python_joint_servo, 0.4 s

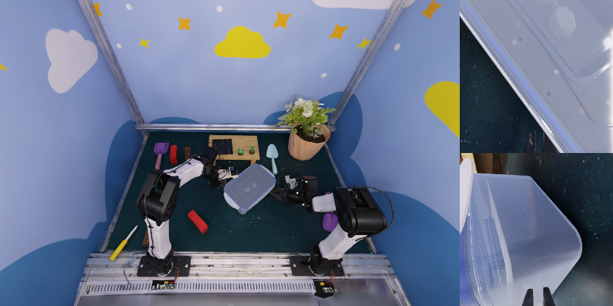R joints 0 98 26 27 -55 52, 313 -165 46, 42 81 -41, -19 -36 -91, 4. L joints -23 111 74 -35 29 60, 346 67 57, 5 -55 -83, -100 -7 -2, 4. Camera -121 65 880, 63 -2 -78, -1 -100 2
right.servo_j([0.004, 1.707, 0.458, 0.479, -0.961, 0.901])
right.gripper.move(0.004)
left.servo_j([-0.402, 1.931, 1.297, -0.619, 0.509, 1.051])
left.gripper.move(0.004)

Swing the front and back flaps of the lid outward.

right.servo_j([0.017, 1.730, 0.479, 0.496, -0.953, 0.916])
right.gripper.move(0.003)
left.servo_j([-0.417, 1.815, 1.127, -0.598, 0.642, 0.877])
left.gripper.move(0.003)
